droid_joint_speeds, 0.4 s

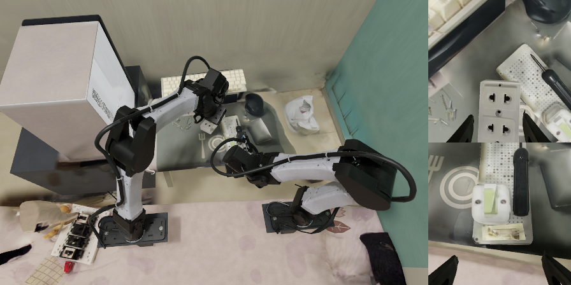R joints 57 73 26 -15 30 42, 209 -103 38, 63 8 -77, 13 -99 1, 91. L joints -39 114 92 -44 -2 -2, 375 -18 100, 35 -22 -91, -59 -81 -3, 52. Camera -199 11 869, 51 -2 -86, -8 -100 -2

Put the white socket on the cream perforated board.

[0.00, 0.01, 0.02, -0.02, 0.00, 0.01, 0.00, -0.30, 0.53, 0.77, -0.56, -0.45, -1.31, 0.47]
